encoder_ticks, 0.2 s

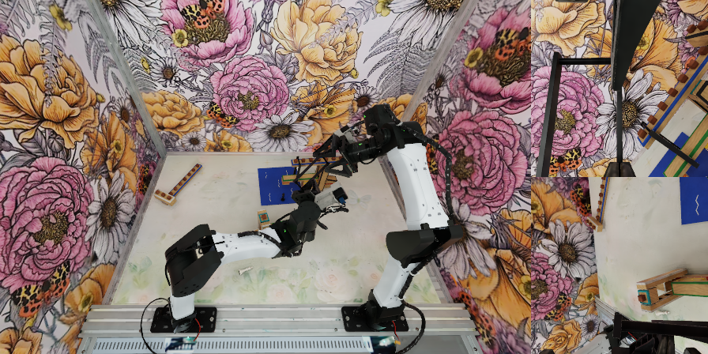R joints 8 107 132 -87 -48 29, 362 -128 355, 21 78 -59, -5 -60 -80, 76. L joints -65 107 73 36 -50 53, 337 -104 288, 97 -25 2, -14 -61 -78, 3. Camera -124 54 866, 64 -1 -77, -1 -100 1
2138,3264,3546,1061,1501,2380,76,1313,3263,2879,2455,1476,2655,3

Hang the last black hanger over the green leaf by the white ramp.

2127,3268,3535,1046,1508,2383,76,1318,3266,2868,2478,1458,2659,0
